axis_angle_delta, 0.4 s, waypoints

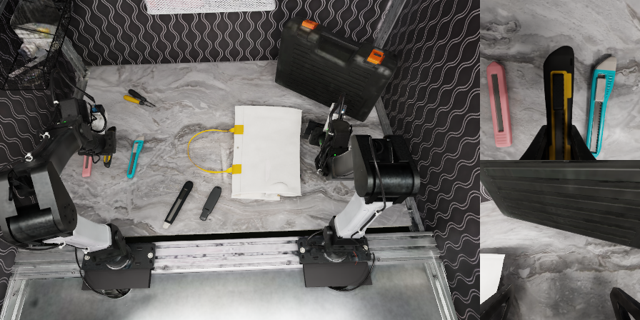R 393 -329 65, 90 -10 -43, -18 -97 -16, 95. L 323 367 84, 39 3 -92, 5 -100 -1, 23. Camera -163 -41 885, 47 -1 -88, -3 -100 -1

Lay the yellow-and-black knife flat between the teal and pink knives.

right position: 0.0 0.0 0.0; gripper: 9.5
left position: 0.1 1.8 -5.2; rotation: -0.35 0.35 0.87 2.9; gripper: 1.0
